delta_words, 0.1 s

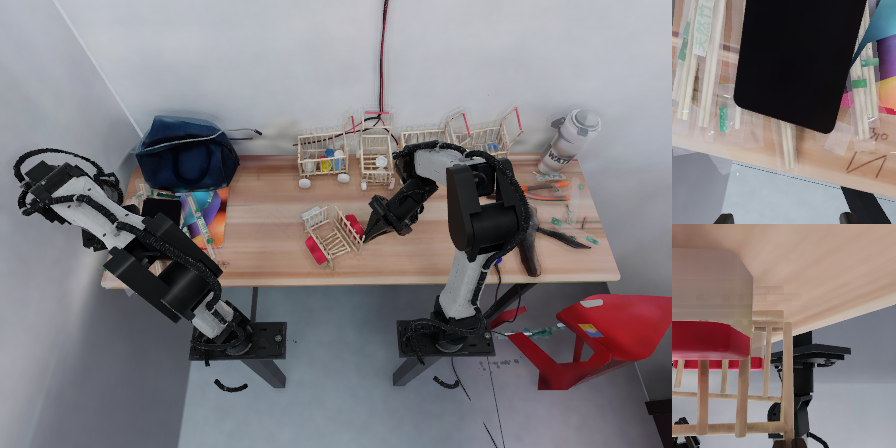R 72 810 401, -67 62 -42, 54 1 -84, 3. L -430 745 370, -4 98 18, 96 -1 27, 47. Camera 894, 0 88 48, 100 0 0

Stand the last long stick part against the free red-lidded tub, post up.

R down 4 away 2 tipnear 1 close 3 L right 0 open 1
